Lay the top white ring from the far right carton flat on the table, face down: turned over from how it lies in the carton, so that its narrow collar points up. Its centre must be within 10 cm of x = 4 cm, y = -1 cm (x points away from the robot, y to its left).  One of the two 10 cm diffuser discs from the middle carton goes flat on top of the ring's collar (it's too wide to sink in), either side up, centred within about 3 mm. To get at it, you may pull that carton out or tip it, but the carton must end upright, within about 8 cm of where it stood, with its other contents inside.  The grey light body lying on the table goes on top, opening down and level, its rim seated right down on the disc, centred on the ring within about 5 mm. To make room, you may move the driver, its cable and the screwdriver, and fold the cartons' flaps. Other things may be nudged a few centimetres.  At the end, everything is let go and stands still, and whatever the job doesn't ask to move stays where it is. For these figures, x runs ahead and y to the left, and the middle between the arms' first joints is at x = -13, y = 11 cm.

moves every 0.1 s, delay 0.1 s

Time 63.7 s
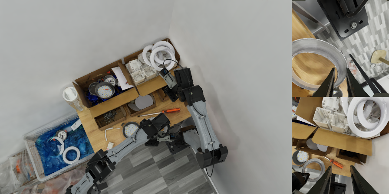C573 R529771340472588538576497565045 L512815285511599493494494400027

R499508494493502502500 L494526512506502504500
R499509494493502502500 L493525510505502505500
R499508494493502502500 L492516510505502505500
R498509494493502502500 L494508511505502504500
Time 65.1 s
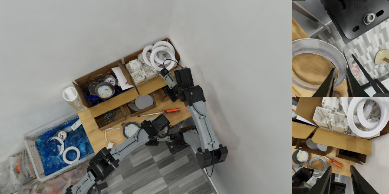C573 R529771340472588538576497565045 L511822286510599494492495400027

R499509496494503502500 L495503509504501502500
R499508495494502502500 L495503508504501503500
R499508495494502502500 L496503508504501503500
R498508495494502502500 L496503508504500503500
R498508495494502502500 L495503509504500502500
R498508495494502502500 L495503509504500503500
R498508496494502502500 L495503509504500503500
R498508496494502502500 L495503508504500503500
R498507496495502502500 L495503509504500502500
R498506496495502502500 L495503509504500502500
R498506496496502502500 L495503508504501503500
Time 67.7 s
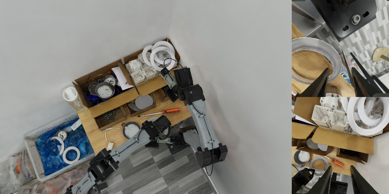C573 R529772339472589536578500563045 L510817283505600492491492401054

R499504497 L501445521521481497500
R500504498 L497442522526473497500
R500503498 L496440520530468496500
R500503498 L492444520531464495500
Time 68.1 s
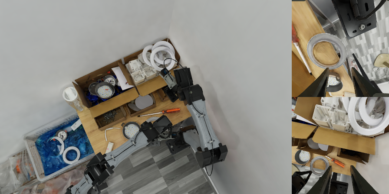C573 R529772339471589535577500563045 L512805287508599511511510401054

R500503499 L488449522530461494500
R500503499 L485454526530460492500
R500503499 L485455528531459489500
R500503499 L484459531531460487500
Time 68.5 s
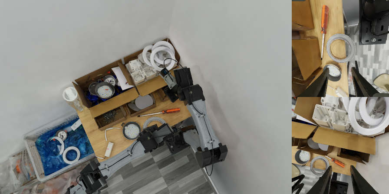C573 R529772339471589535577500563045 L511796292505592538544532416054

R500502499 L483462533531460485500
R500502499 L480468536530461483500
R500502499 L479471538530462481500
R500502499 L478473538530463480500
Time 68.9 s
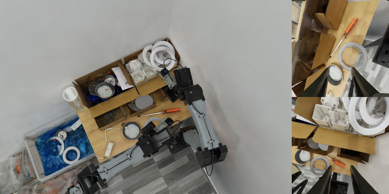C573 R529772339471589535577501563045 L509794302502579561575540447054

R500502499 L477473538530464479500
R500502499 L475473537530464478500
L474475536529465478500
L472479537528466478500
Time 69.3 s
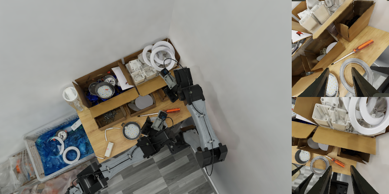C573 R529772338471590534577501563045 L508790311498561579594527481054

L471485537527467478500
L469496536521472484500
L468503533516476489500
L468504533511483495500
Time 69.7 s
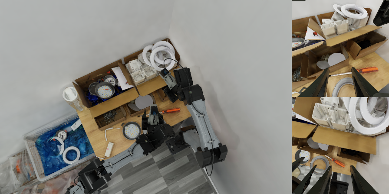C573 R529773338471590534577501563045 L504788322490544589599504509054

L470504532507488499500
L475502522504491502500
L482500512503494504500
L490497505503496504500
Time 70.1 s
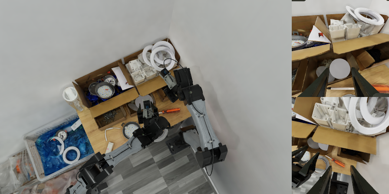C573 R529773338471590534577501563045 L498790330485541590599499517054

L491496503502496504500
L491497503502496504500
L491496503502496504500
L491497503502496504500
L491497503502496504500
L491496503502496504500
L491496503502496504500
L491497503502496504500
L491496503502496503500
L491497503502496504500
L491496503502496503500
L491497503502496504500
L491496503502496503500
L491496503502496503500
L491497503502496503500
L491496503502496504500
L491496503502496504500
L491497503502496503500
L491497503502496503500
L491496503502496504500
L491497503502496503500
L491496503502496503500
R500500500500500500493 L488500509502496503500
R500500500500500500493 L485504514502496503500
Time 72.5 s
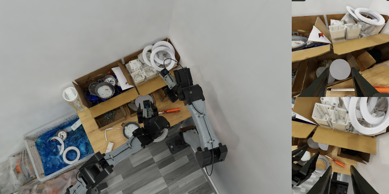C573 R529773338471590534577501563042 L498790330485540590599499517054

R500500500500500500492 L482506519502496504500
L480508521501496505500
L481505522500497505500
L483502521500497504500
